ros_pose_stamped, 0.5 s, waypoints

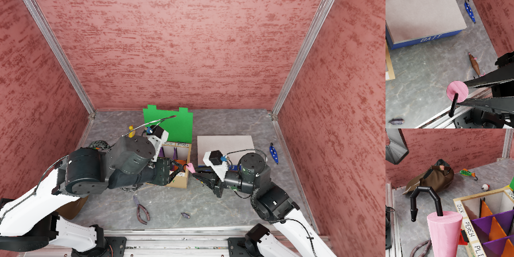R 162 -75 326, 32 92 -23, 94 -34 -5, 12. L 147 -5 393, 44 -63 -64, -38 -78 50, 33. Camera -117 -56 892, 63 0 -77, 0 -100 1
right_pose: {position: {x: 0.1623, y: -0.0747, z: 0.3260}, orientation: {x: -0.650, y: -0.438, z: -0.496, w: 0.373}}
right_gripper: {position: 0.0117}
left_pose: {position: {x: 0.1466, y: -0.0052, z: 0.3928}, orientation: {x: 0.900, y: -0.110, z: 0.283, w: 0.313}}
left_gripper: {position: 0.0330}

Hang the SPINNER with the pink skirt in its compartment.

right_pose: {position: {x: 0.1637, y: -0.0744, z: 0.3307}, orientation: {x: -0.646, y: -0.434, z: -0.505, w: 0.374}}
right_gripper: {position: 0.0054}
left_pose: {position: {x: 0.1446, y: -0.0027, z: 0.3981}, orientation: {x: 0.897, y: -0.112, z: 0.285, w: 0.319}}
left_gripper: {position: 0.0342}
